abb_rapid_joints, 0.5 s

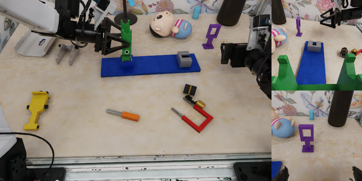R joints 0 89 16 58 0 -2, 378 -308 102, 96 -1 -26, 0 -100 3, 93. L joints -12 112 64 7 70 33, 386 62 133, 6 -97 -23, -99 -9 10, 72. Camera -111 36 481, 63 -1 -77, -2 -100 -1
T_ROB_R: MoveAbsJ [-0.2,89.4,16.1,57.7,0.4,-1.9], vmax, fine, tool0;
T_ROB_R: g_MoveTo 93.4;
T_ROB_L: MoveAbsJ [-12.2,111.9,64.2,7.2,69.9,32.6], vmax, fine, tool0;
T_ROB_L: g_MoveTo 72.3;

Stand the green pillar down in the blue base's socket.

T_ROB_L: MoveAbsJ [-11.5,114.6,64.5,15.1,73.5,33.2], vmax, fine, tool0;
T_ROB_L: g_MoveTo 57.2;
